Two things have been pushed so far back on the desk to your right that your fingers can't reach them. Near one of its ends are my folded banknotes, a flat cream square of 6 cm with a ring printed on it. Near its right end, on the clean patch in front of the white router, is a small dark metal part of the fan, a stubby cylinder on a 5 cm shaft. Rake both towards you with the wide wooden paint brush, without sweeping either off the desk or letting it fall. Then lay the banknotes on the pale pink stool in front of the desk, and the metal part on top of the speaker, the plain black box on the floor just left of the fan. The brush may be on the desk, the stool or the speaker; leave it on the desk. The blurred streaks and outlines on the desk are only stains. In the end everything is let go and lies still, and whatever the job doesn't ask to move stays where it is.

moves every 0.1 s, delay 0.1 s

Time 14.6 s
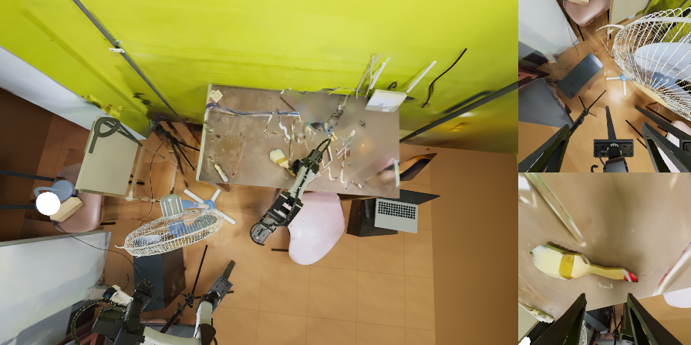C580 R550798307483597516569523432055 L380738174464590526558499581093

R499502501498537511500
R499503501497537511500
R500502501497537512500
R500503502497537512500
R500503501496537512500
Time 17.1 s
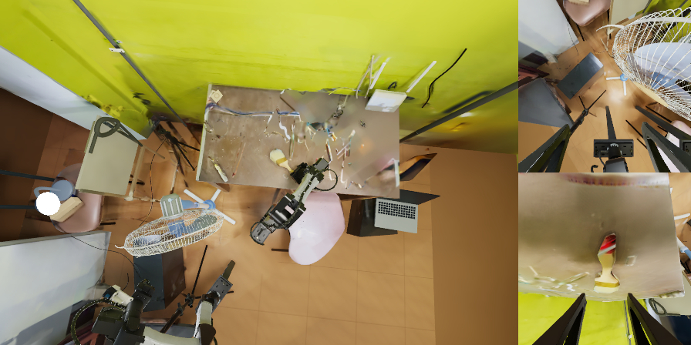C580 R549798307469588534427501432055 L380738174464590526558499581093

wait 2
R501510498
R502520496
R502528495
R504532497
R504531500
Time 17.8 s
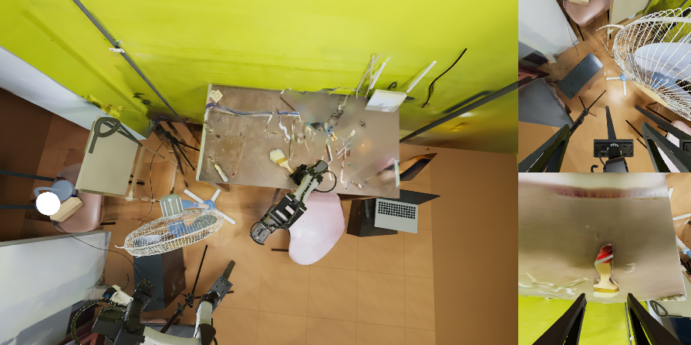C580 R549802305469588535426500433055 L380738174464590526558499581093

R503529501
R503524502
R503522502
R502517501
R501513500
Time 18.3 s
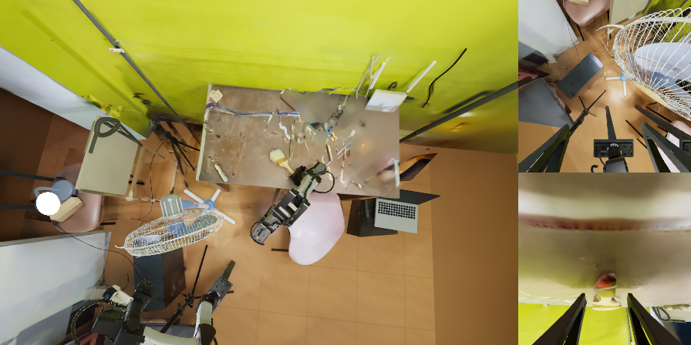C580 R549810306469588535426501433055 L380738174464590526558499581093

R500509499
R500508499
R499508498
R499508498498498501500
R499507498
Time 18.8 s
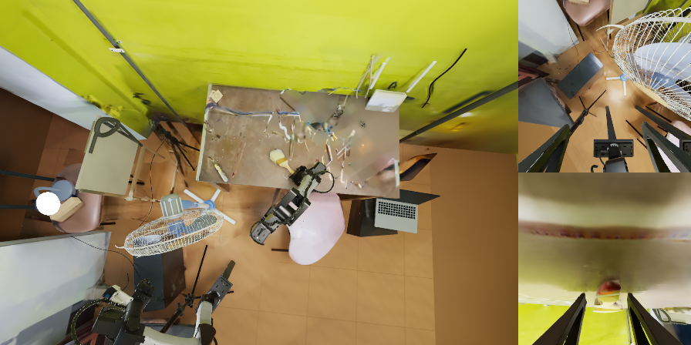C580 R550812306470588536426502433055 L380738174464590526558499581093

R499504499
R499504499
R500504499
R500504499
R500504499
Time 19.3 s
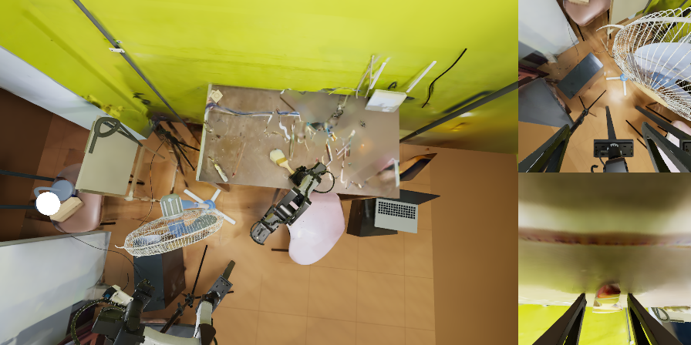C580 R550812306468588536426501432055 L380738174464590526558499581093

R500504499
R500504498
R500503499
R500504499
R500504498
R500502499499500500495
R500500500500500500495
R501500500500500500490
R501500501500500499490
R502500502501500499490
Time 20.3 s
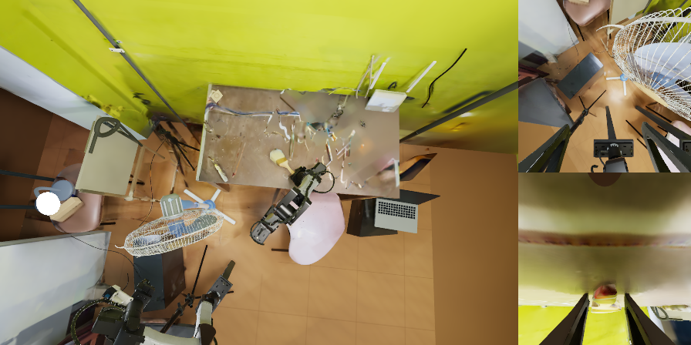C580 R549812305467588535427500432045 L380738174464590526558499581093

R502500502501500499490
R502500501500500499490
R503500502500500498490
R503500501500501498490
R503500501500501498490
